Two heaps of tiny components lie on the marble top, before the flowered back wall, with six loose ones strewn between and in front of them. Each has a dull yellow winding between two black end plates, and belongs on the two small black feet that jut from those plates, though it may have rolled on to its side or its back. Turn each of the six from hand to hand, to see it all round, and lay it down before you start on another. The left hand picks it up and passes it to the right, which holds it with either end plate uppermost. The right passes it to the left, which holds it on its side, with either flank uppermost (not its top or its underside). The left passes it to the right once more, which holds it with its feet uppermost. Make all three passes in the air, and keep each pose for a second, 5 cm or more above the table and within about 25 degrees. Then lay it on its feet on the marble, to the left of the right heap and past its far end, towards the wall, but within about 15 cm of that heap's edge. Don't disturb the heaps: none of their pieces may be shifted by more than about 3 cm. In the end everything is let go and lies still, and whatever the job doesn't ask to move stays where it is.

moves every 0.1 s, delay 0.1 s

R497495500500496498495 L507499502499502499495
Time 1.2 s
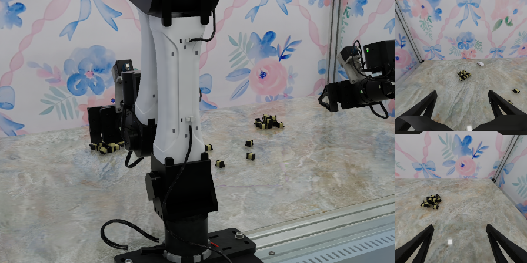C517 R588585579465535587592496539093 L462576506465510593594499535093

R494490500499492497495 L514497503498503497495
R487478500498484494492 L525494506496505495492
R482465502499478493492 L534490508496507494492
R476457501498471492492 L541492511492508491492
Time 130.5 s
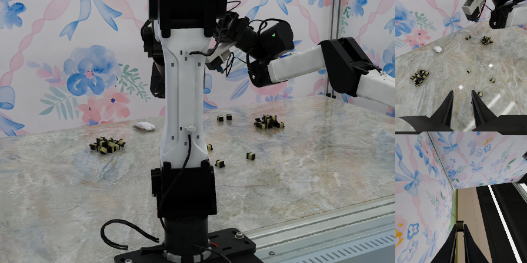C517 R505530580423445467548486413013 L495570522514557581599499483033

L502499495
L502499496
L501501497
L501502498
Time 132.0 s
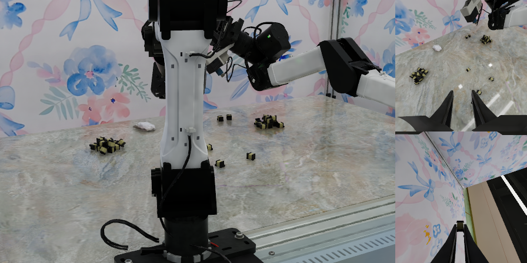C517 R500536588418446483548451427013 L495570521515558580599499483033

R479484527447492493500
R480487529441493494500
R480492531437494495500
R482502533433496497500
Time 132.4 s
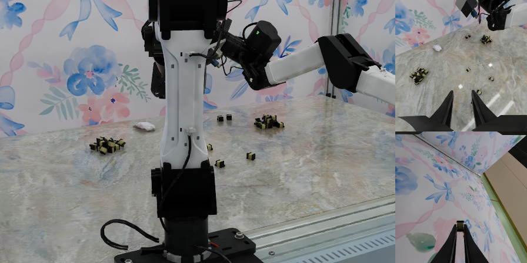C517 R493540597413451507544416469012 L495570521515558580599499483033

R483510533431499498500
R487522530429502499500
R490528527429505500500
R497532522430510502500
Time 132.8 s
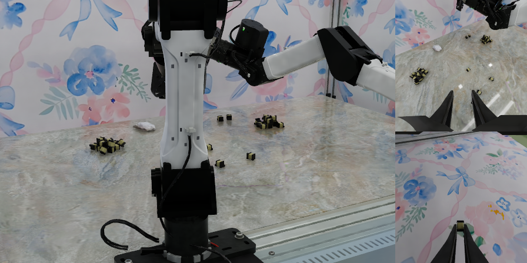C517 R488552606411473537539413529012 L495570521515558580599499483033

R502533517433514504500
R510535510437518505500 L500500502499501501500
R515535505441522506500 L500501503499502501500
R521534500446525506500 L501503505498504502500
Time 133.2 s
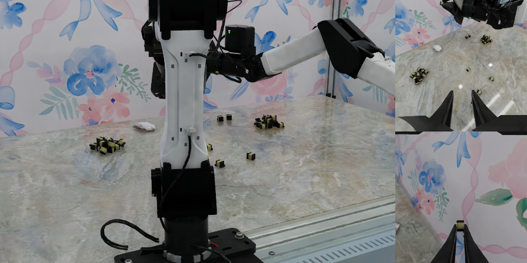C517 R489570611421508560547445569012 L495570521515558580598500482033

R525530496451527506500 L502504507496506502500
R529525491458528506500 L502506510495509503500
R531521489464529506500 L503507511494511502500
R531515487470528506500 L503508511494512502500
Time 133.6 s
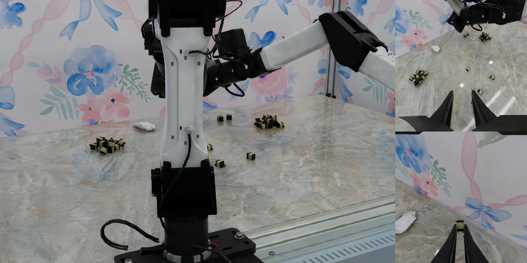C517 R496585610438536569565474572013 L496571522517560578597502477033

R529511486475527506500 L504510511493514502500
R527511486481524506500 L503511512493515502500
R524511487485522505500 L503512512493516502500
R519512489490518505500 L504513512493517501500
